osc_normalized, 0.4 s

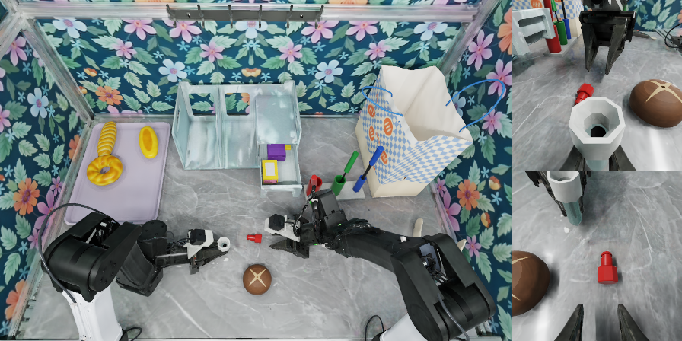R 277 -68 41, 8 77 -63, 99 -11 -1, 35. L 253 76 44, 19 -96 -22, -98 -19 0, 21. Camera -5 -2 853, 53 -1 -85, 0 -100 1

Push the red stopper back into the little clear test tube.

[0.003, -0.001, -0.002, -0.002, 0.000, -0.005, 0.23, 0.000, 0.000, 0.000, 0.000, 0.000, 0.000, 0.77]
